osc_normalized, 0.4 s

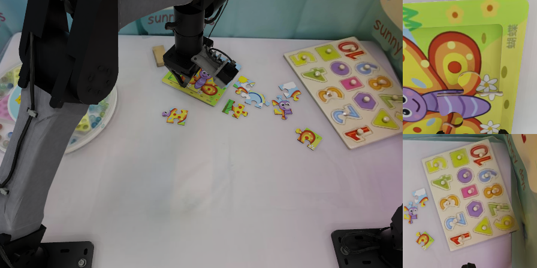R 272 -359 311, 48 -2 -88, -3 -100 0, 0. L 394 39 23, 0 2 -100, -82 58 1, 39. Camera -61 44 533, 50 -5 -86, -5 -100 3

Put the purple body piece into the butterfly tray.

[0.000, 0.000, 0.000, 0.000, 0.000, 0.000, 1.00, 0.000, -0.003, 0.000, 0.000, 0.000, 0.000, 0.23]
